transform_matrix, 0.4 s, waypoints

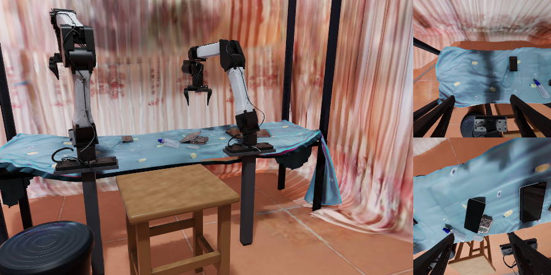R 344 -197 173, 2 -1 -100, -30 -95 0, 95. L 276 372 316, 49 2 -87, 1 -100 -2, 95. Camera -1072 228 367, 92 -31 -25, -32 -95 0
right matrix: 0.954 -0.300 0.021 0.344 -0.300 -0.954 -0.011 -0.197 0.024 0.004 -1.000 0.173; gripper: 0.095
left matrix: 0.874 0.014 0.486 0.276 0.004 -1.000 0.022 0.372 0.486 -0.017 -0.874 0.316; gripper: 0.095

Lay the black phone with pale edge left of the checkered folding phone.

right matrix: 0.859 -0.490 -0.152 0.309 -0.513 -0.824 -0.240 -0.122 -0.008 0.284 -0.959 0.095
